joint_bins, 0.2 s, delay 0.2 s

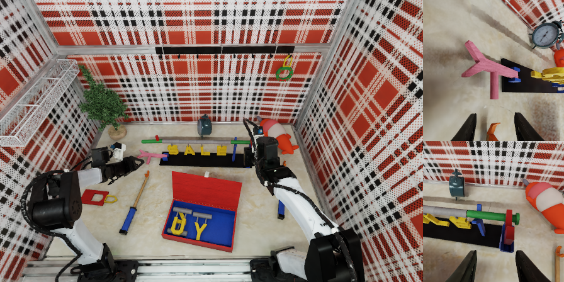R joints 13 73 53 -11 5 4, 392 -230 220, 85 10 -52, 11 -99 -1, 44. L joints 10 104 51 3 39 -17, 427 278 69, 62 -52 -58, -3 -76 65, 44. Camera -124 -61 882, 65 -1 -76, -1 -100 0

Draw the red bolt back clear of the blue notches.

129 127 128 125 136 133 131 128 128 128 128 128 128 131
